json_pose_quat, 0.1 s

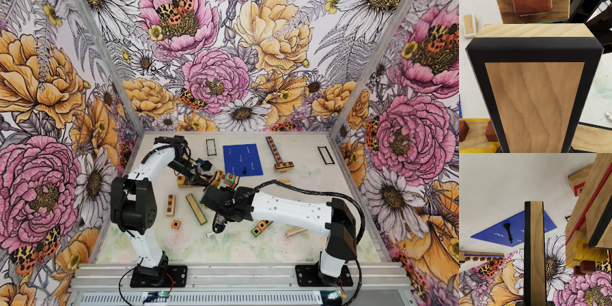R 251 44 178, 72 3 -69, 25 92 30, 15. L 298 123 180, -18 -79 -59, -96 28 -7, 31. Camera -124 54 866, 64 -1 -77, -1 -100 1
{"right": {"position": [0.251, 0.044, 0.178], "rotation": [0.381, 0.178, 0.903, 0.091], "gripper": 0.015}, "left": {"position": [0.298, 0.123, 0.180], "rotation": [0.342, 0.522, -0.723, 0.296], "gripper": 0.031}}

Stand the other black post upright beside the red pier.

{"right": {"position": [0.248, 0.039, 0.175], "rotation": [0.393, 0.167, 0.902, 0.068], "gripper": 0.000}, "left": {"position": [0.285, 0.115, 0.190], "rotation": [0.407, 0.524, -0.681, 0.309], "gripper": 0.000}}
